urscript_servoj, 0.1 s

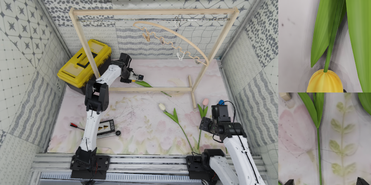R joints 2 43 35 -59 8 20, 172 -326 105, 36 -14 -92, -36 -93 0, 69. L joints -16 143 122 -47 10 87, 538 108 20, 28 -28 -92, -91 23 -35, 33. Camera -99 32 921, 51 2 -86, 1 -100 -1
servoj([0.0316, 0.7533, 0.6154, -1.0369, 0.1454, 0.3441]) # right
rq_move(65) # right
servoj([-0.2778, 2.4928, 2.1370, -0.8260, 0.1736, 1.5253]) # left
rq_move(165) # left

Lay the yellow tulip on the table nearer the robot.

rq_move(64) # right
servoj([-0.2830, 2.5149, 2.1321, -0.8343, 0.1607, 1.5138]) # left
rq_move(189) # left
